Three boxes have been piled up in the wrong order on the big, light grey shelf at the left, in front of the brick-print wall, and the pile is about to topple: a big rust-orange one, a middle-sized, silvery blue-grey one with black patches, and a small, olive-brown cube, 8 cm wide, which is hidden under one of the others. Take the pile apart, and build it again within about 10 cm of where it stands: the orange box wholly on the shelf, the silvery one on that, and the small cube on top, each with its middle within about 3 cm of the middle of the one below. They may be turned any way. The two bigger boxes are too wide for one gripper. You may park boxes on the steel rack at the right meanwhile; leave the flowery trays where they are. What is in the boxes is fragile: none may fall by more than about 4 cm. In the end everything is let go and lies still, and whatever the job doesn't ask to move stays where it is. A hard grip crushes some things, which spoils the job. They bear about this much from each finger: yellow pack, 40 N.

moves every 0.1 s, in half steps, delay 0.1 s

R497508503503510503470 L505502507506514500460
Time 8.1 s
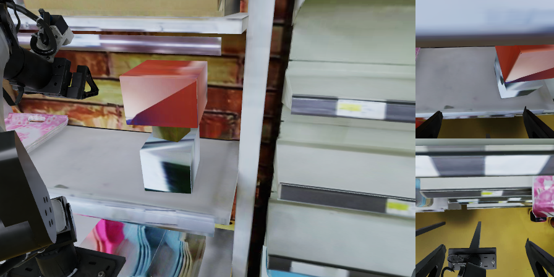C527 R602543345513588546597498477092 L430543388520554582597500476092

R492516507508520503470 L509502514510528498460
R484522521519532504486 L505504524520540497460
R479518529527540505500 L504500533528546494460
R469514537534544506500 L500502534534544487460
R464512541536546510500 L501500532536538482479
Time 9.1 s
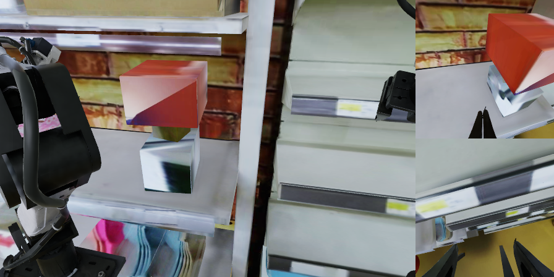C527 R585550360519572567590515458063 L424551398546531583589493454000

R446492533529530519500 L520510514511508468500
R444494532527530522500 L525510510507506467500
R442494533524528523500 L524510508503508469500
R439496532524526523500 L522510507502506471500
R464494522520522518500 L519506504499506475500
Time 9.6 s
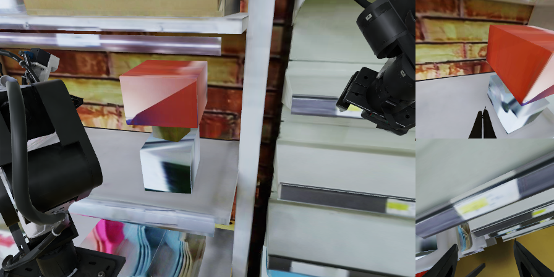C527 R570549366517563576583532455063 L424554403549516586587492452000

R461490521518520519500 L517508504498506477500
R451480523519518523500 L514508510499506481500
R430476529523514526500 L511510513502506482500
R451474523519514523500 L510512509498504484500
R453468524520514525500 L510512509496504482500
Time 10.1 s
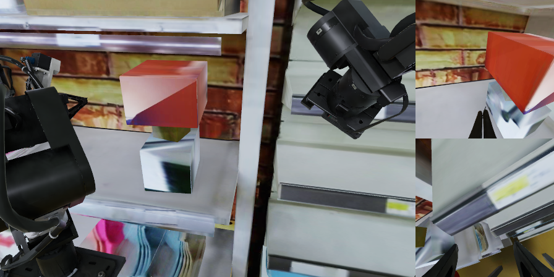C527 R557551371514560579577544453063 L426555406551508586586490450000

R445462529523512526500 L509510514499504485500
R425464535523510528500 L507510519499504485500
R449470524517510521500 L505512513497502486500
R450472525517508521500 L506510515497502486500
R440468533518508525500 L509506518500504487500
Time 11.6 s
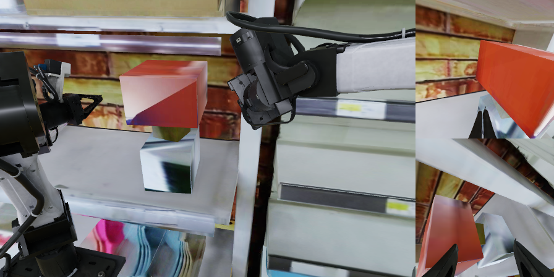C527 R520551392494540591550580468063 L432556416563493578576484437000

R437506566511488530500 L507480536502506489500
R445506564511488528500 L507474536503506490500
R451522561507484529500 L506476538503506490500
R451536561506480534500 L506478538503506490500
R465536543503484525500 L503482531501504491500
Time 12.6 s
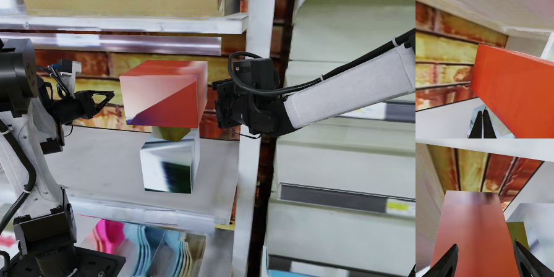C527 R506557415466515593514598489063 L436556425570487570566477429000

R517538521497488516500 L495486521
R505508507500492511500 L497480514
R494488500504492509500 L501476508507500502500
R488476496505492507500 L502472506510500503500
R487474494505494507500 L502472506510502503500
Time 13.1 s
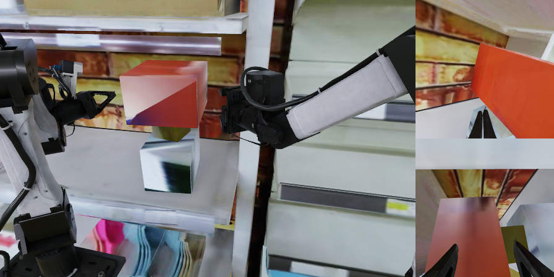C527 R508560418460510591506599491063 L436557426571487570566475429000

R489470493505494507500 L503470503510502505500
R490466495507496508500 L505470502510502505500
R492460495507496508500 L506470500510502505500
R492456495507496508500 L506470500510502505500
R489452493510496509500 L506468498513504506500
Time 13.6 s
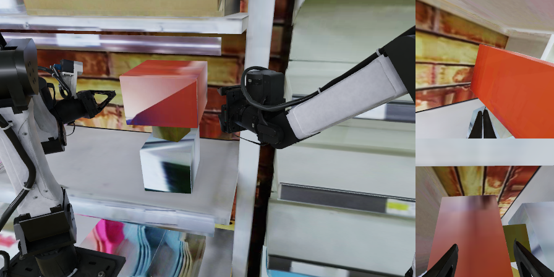C527 R508560418459510591505600492063 L436556426571486569565476428000

R489452493510496509500 L506470498512502504500
R489452493509496507500 L506472500510502505500
R489454493507496508500 L504474500508502503500
R489454493507496508500 L504474500508502503500
R489454493507496508500 L504474500510502505500
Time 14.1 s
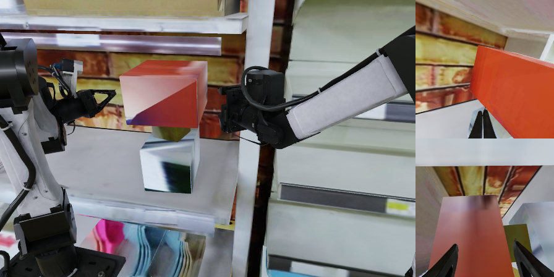C527 R508559418459509591505600492063 L437555426571486569565477428000

R489454493507496508500 L504474500510502505500
R489454493509496507500 L504474500510502505500
R489454493509496507500 L504474500510502505500
R492454495507496508500 L504474500510502503500
R492456497507496508500 L504474500510502503500
R492454497509496507500 L504476500508502503500
R494454496509496507500 L503476501508502503500
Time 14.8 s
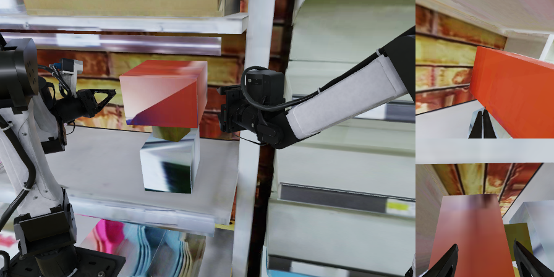C527 R507559417458509590504600492063 L437555426571486569565478428000

R494456496508498505500 L503476501508502503500
R494456496508498505500 L503476501508502503500
R495454498508498505500 L503476501508502503500
R494454496508498505500 L503476501508502503500
R494454496509498507500 L504476500508502503500
R494456496508498505500 L504476500508502503500
R495456498508498505500 L504480500508502503500
R494456496508498505500 L504480500506502504500
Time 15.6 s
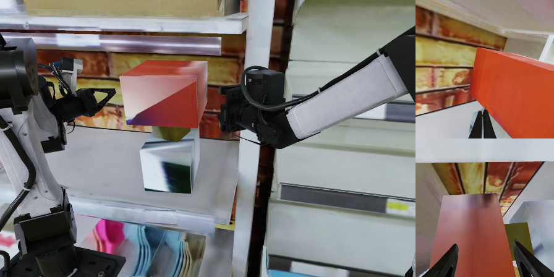C527 R507559417458509590504600492063 L437555426571485569565478428000

R495456498508498505500 L503482501505502502500
R495456498508498505500 L504480499508502503500
R495456498508498505500 L504480499508502503500
R494456496508498505500 L504482499508502503500
R494456496508498505500 L504482499508502503500
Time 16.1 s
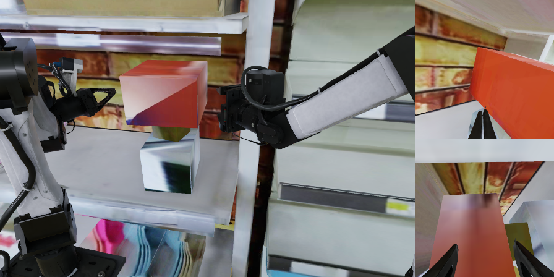C527 R507559417458509590504600492063 L437555426571486569565477428000

R494462496507498506500 L504482499508502503500
R495472498506498504500 L504482500508502503500
R495474498506498504500 L504482500508502503500
R495476498504498505500 L502486499505502502500
R495476498504498505500 L502488499
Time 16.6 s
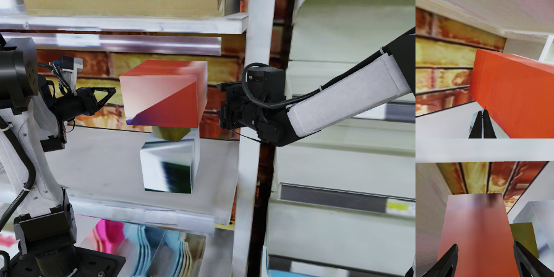C527 R507557417458507590503600493063 L437554426571485568565479427000

R495474498506498504500 L502488499
R478488515503498501500 L518480514510494503500
R461502534500498500500 L534474528515486501500
R449504545 L550470530518488502500
R447522548497498497500 L553472531516488503500
R451524529497496497500 L543482518510494503500
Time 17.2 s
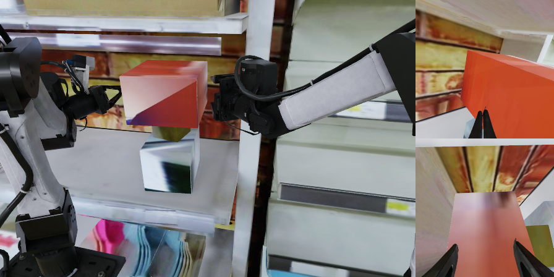C527 R501554423457505590501600495063 L447553429573484567564479426000

R453516511499494498500 L535486502508500503500
R449518496497488497500 L527490492508504503500
R446522488497486497500 L527496488506506504500
R440524482497482497500 L530498484504510505500
R435524480497480497500 L532500482504512505500
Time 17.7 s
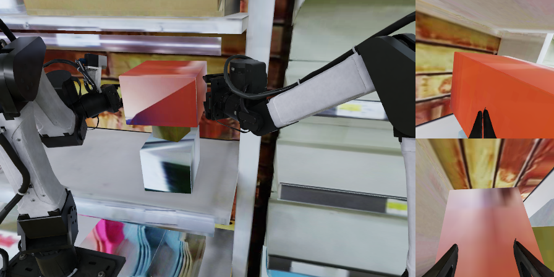C527 R498553424457504590501600496063 L451553430573483567564481426000

R429524476497476497500 L534500477504516505500
R426524473497472497500 L537502473504518505500
R422522470497470497500 L540502470502520506500
R416522465497468497500 L544504469502522506500
R413522462497466497500 L547504465503524507500
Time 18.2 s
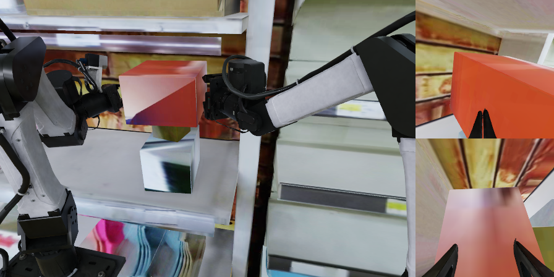C527 R498553425457504590501600496063 L451552430572483567564481426000

R408522460497464497500 L550504462503526507500
R408522460497464499500 L550504462503526507500
R408522460497464499500 L548504463503526507500
R408522460497464497500 L548504463503526507500
R410522459499464496500 L548504463503526507500
R409522457499464496500 L550504462503526507500
R409522457499464496500 L550502462503526507500
R409522457499464496500 L550502462503526507500
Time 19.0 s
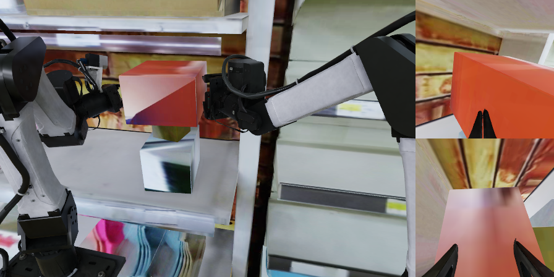C527 R498553425457504590501600496063 L451553430572484568565480426000

R409522457499464496500 L549502460505526507500
R409522457499464496500 L549504460505528507500
R409522457499464496500 L549504460503528507500
R409522457499464496500 L548504463503528507500
R409522457499464496500 L550504462503528507500
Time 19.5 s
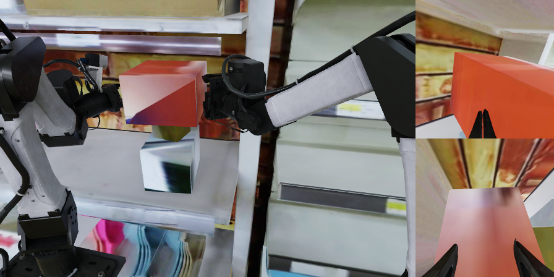C527 R498553425457504590501600496063 L451552430572483568565481427000

R414492458503464501500 L544494464507524508500
R418470458508466505500 L540484465511522507500
R418456458511466507500 L539480468512520508500
R423428454514466508500 L539462468514520508500
R427400448517466511500 L540446470518520508500
R427396448517466511500 L542440469518522508500
R430396445517466511500 L542436469518522508500
R430406445514466510500 L543446467516522509500
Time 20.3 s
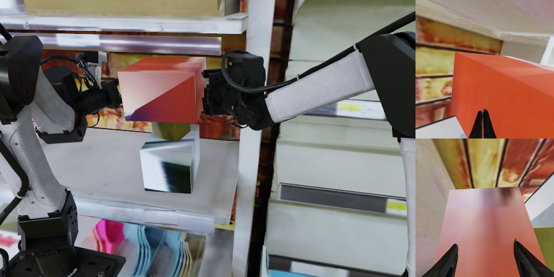C527 R497550425457504590501600496063 L451550430571483569566481427000

R430416445514466510500 L543456467516522509500
R429424448514466510500 L542464469516522509500
R429428448514466510500 L543468471514524510500
R429428448514466510500 L543468471514524510500
R429430448514466510500 L542468469514524510500
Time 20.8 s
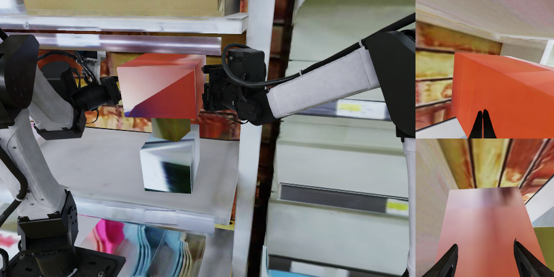C527 R497548425457504590500600496063 L451547430571483569566481427000

R429430448514466510500 L542470469514524510500
R429430448514466510500 L544470469514524510500
R432436438513468506500 L553466459514532510500
R435444430510470505500 L563462446513540512500
R450440418510478505500 L570456435511550513500
R464438409508486505500 L575454427509558512500
R472448397507496506500 L584468421505566513500
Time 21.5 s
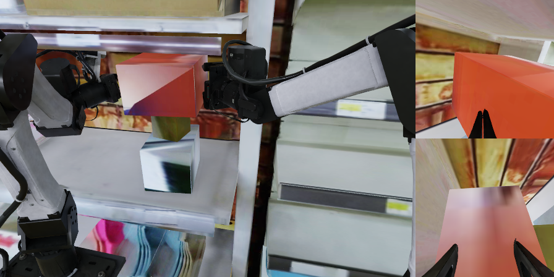C527 R498545422459503591500600497063 L452545429573483566563482425000

R476458391507504506500 L587484418500572513500
R481470387505510507500 L589490413501574515500
R483478387502512506500 L591498412501574515500
R489488391502508506500 L594504403502568516500
R492494394500504506500 L595510396504562516500
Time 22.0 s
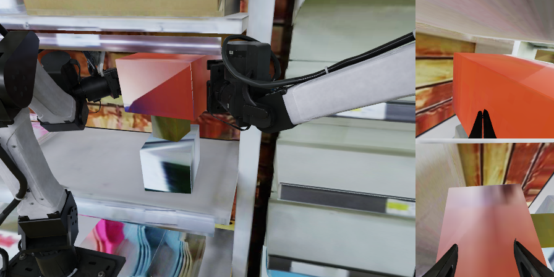C527 R503541405477502597501600498063 L460542422587483547544484412000

R486496418500496506500 L583508402506552515500
R489502425503486507500 L580512401509542514500
R495512425503478507500 L586516399511534513500
R486512435501476508500 L576514407515530511500
R484518442503466507500 L573520410518522508500
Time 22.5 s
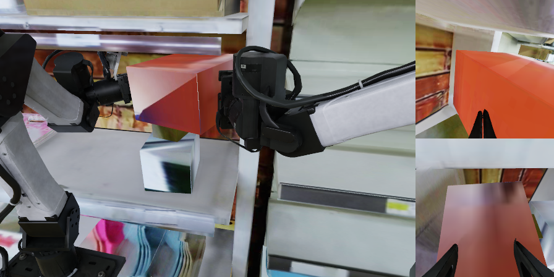C527 R511543390488502599501600498063 L472544414593486535532481407000

R485530444503454507500 L573534410511516507500
R478530453501454504500 L565536418507518508500
R474532459502446506500 L561540424507512506500
R475538462504440505500 L560546426505506507500
R472538466503442503500 L556548428502508506500
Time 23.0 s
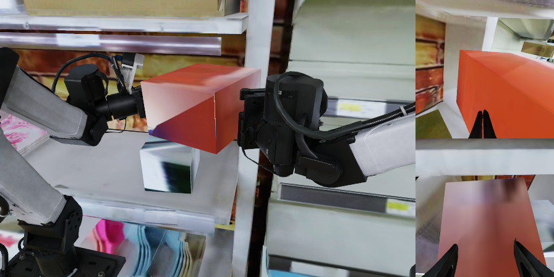C527 R521552382480502598501600498063 L481553406590489542539479410000

R472538466503438503500 L554548433502504506500
R475540467506434504500 L556552438501498504500
R469532464506436504500 L551546442501502502500
R469534464505434502500 L554548445499502503500
R473532463507432502500 L563550446499504503500
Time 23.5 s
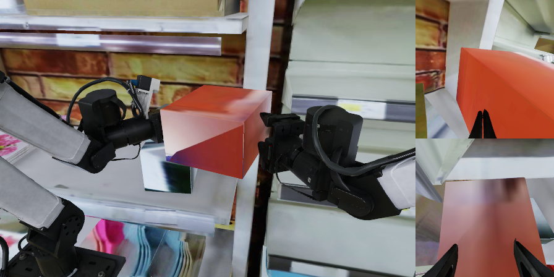C527 R530564382466503594500600497063 L488564401584493553551477417000

R473532463506434500500 L566554447497506503500
R479532461506436498500 L577542449497512503500
R488528462506436500500 L590524449500516500500
R481522462506438500500 L589508452501518497500
R485518461504440499500 L597498451503522497500
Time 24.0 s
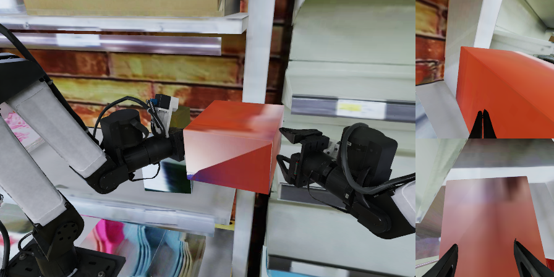C527 R541572382456503590501600497063 L497573397580497559557475422000

R491508459506440500500 L609484448503526492500
R486500458506444500500 L604472448507530491500
R486496458506444500500 L610472446505534490500
R493492458508444499500 L619470442503538490500
R491492460508446499500 L619468440503540490500
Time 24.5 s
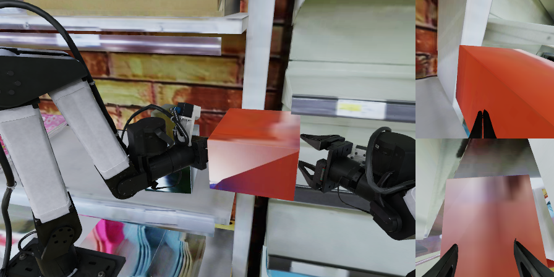C527 R554576383450503586501600497063 L509577396579499562559474424000

R495490463506448498500 L622468437501542491500
R503488467506448498500 L626468437499544492500
R505482474509452496500 L630464436500544489500
R510478481509454496500 L630460436502548489500
R513478484509456496500 L634460435502550489500
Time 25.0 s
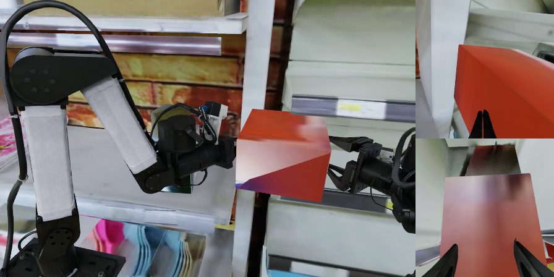C527 R570577383447503585500600496063 L526577397581501559557473422000

R511480483509458496500 L632462431501552491500
R512488491507460495500 L630468436501554491500
R514492497507462495500 L629474440501554491500
R507494497507464495500 L620476440501554491500
R499514498504466499500 L609490444502552493500
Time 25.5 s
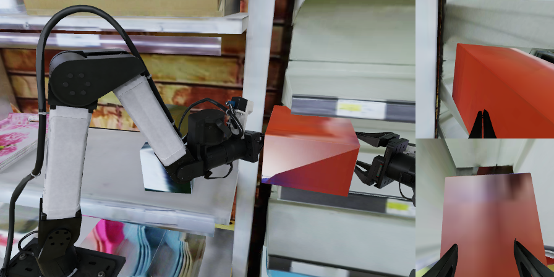C527 R585577387448503585500600497063 L541577401584502554553472420000

R491524499504466499500 L598498448501548491500
R479524495502466499500 L584498445501546491500
R466528489502466499500 L571502439503544490500
R458526486506466498500 L563498434505542490500
R456526485504466500500 L561494434505540490500
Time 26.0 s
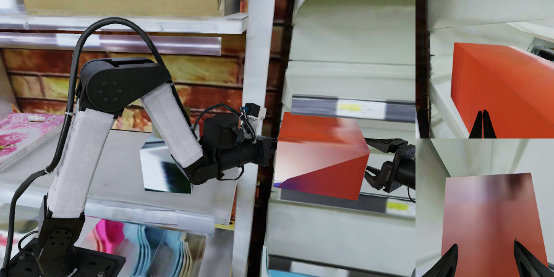C527 R591583390448503586500600497063 L548584405586504551550472418000

R452522482501468502500 L557494429503540492500
R452514480501468502500 L554490428503538490500
R449510479501468502500 L552486429503538490500
R448512477499468503500 L552490429503538492500
R448514477499468503500 L552494427502538493500
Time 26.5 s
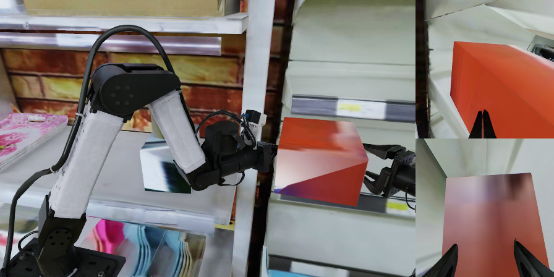C527 R592586390448502586500600497063 L548587405586504551550472418000

R448516477499468503500 L550500428500538496500
R448518475499468503500 L550506428499538498500
R446514476499468503500 L548506428499538498500
R445512474499468503500 L548506428499538498500
R445510474499468503500 L548506428499538498500
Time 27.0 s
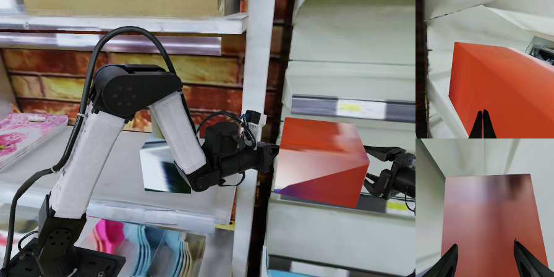C527 R592587390449502586500600497063 L548587405586503550549471418000

R445510474499468503500 L548506428499538498500
R445510474499468503500 L548506428499538498500
R445510474499468503500 L548506428499538498500
R445510474499468503500 L548506428499538498500
R445510474499468503500 L548506428499538498500
R445510474499468503500 L548506428499538498500
R464502477498476505500 L530492448499528498500
R483494483498484505500 L513478467499520496500
R501494487500492504500 L496484484497512499500
R521492494501500502500 L479492501496504501500
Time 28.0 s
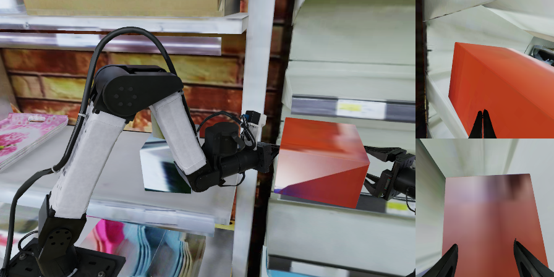C527 R593587390448503586499600496063 L548587405587502550548471417000

R529494491 L468492501
R532498488503496497500 L464492496
R536498476503500492494 L441492497497500499500
R534498466504500488494 L421488495497496497500
R524488463504506483491 L409482496492490497500
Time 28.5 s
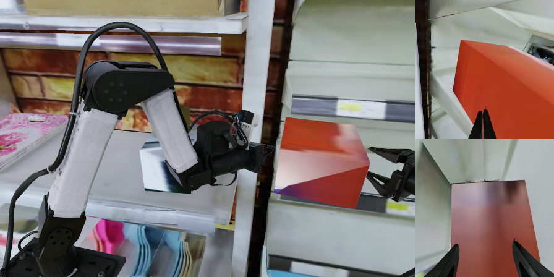C527 R598587388449503586498600495059 L542587403587504549548470417000

R512480463505508479493 L409478496489486498500
R503482463502510478500 L407476497489482498500
R502492471504508481500 L432484500491486499500
R503490475501510480500 L429490503487484500500
R502494476492512484500 L419494501484482504500
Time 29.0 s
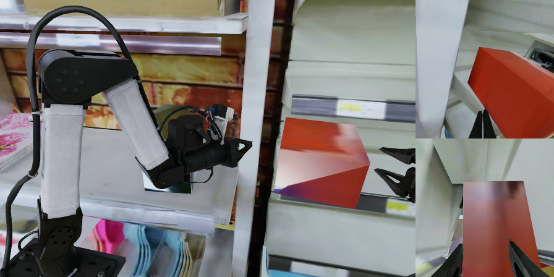C527 R600584382453509588504600493051 L526583401584507554552465422000

R503482473492514479500 L405486497484478502500
R509482484502512476500 L430482501489482500500
R511478483499512475500 L428488502489488500500
R505482474489514483500 L419500501487492505500
R505470473492512478500 L414496494487496505500
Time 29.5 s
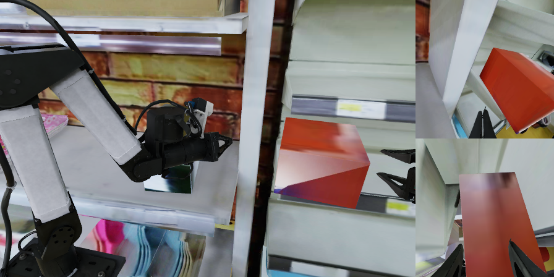C527 R597582376457519588506598482051 L512580400579514560560461430000

R503462467488514475500 L419488494490502502500
R497468458477516479500 L419492494492508501500
R504476471486514480500 L444502493493508503500
R495476476484516480500 L450504491494512502500
R476486471471520492500 L442508494493512505500
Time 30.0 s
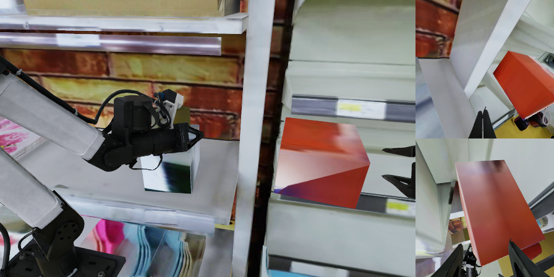C527 R593577368465534587509594467051 L496576402577518562563457435000

R455488472468522495500 L425502505496508506500
R449488483471524496500 L427492504500510504500
R469498492475524503500 L452494499501514504500
R478508504480528503500 L456492504503514503500
R473512514484526502500 L449488513501512504500
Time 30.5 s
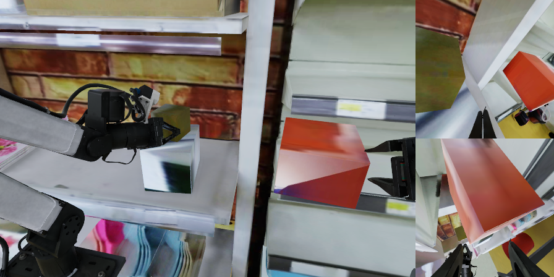C527 R580574362470549582510587452051 L480576406575523562565456438000

R473512514488524502500 L451480516505510502500
R476516516492528501500 L451474518507512502500
R472520517494530500500 L445480523505512502500
R480526514493528498500 L454488520503510503500
R482532515495534498500 L452494520503510503500
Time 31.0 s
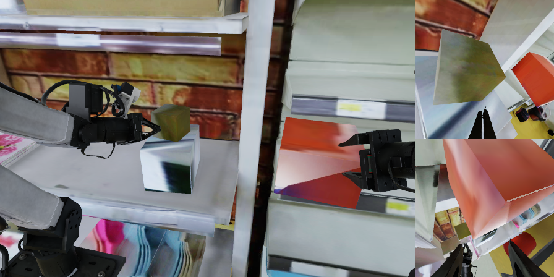C527 R567572365472549582509587451051 L467576411574527562566454441000

R473532519499536496500 L447498524503508503500
R485532516497532497500 L457496521506508504500
R486536518500536496500 L464498518506510504500
R472536521506532493500 L464500518503508503500
R462538519506528493500 L460504524503506503500
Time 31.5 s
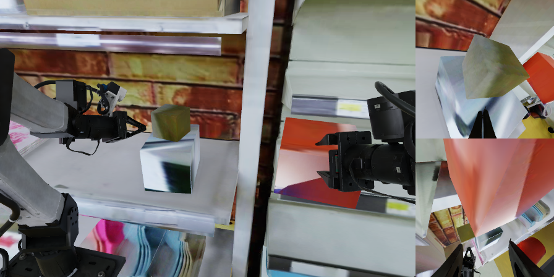C527 R555573367477545586505589455051 L456578416573530561567453442000

R467544519505528492500 L467508519503506503500
R463542520509526490500 L470510518503506503500
R455542521511522489500 L474514516501506504500
R480540514507520489500 L482506513503504501500
R480536516507520489500 L483508513
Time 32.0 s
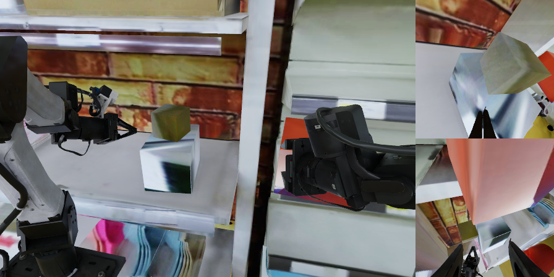C527 R538578372483539590504592461051 L449582420572534560568453444000

R466522523511518496500 L483512513503504501500
R447526529513514495500 L480516516501504502500
R465516522509512495500 L486508514
R462512525511514494500 L485510512
R452510531516514496500 L485512512502504499500
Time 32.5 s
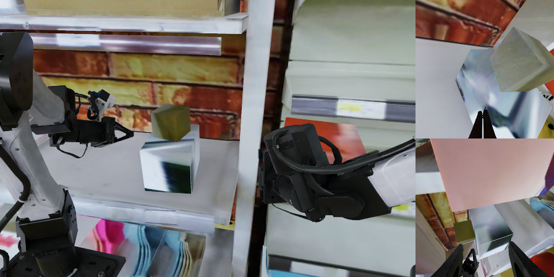C527 R529581375487533593504594467051 L446585422572535560569452445000

R436522535514512492500 L484518515500502500500
R462524523508512488500 L488508513
R462522525508510488500 L490508512
R453522533512508491500 L488506513
R437534537512504487500 L486512514503504501500
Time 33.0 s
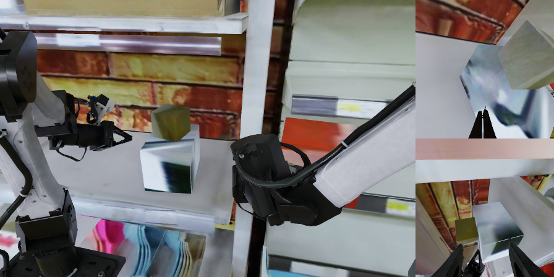C527 R517584381490525596501597475051 L444589423572537559569451447000

R458534524507504485500 L489506511
R464536531507498485500 L491506510
R461532543508494488500 L490510508502502499500
R450546555507490485500 L488514509
R464544541503490484500 L490508508
